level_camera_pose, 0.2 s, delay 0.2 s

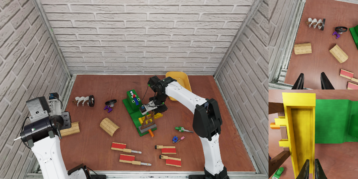R 123 801 482, -16 98 -7, -42 -1 91, 13. L -310 618 338, -12 79 60, 98 0 20, 28. Camera 901, 0 77 63, 100 0 0
R531700371484598493458499591013 L423655335488579560598500520028

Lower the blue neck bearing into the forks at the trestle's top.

R531699371482598494459498591014
